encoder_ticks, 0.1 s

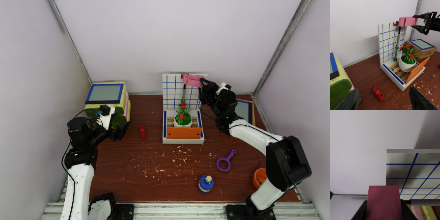R joints 22 97 66 36 2 89, 501 -109 326, 94 35 3, 2 1 -100, 39. L joints 14 50 43 -9 48 12, 304 248 307, 79 -58 -21, -59 -81 0, 72. Camera -117 54 883, 63 2 -78, 1 -100 -1
2298,3153,2798,2460,2069,3058,39,2204,2621,2540,1947,2594,2186,72

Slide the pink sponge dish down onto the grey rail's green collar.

2297,3181,2780,2475,2067,3058,28,2204,2621,2540,1947,2594,2186,72
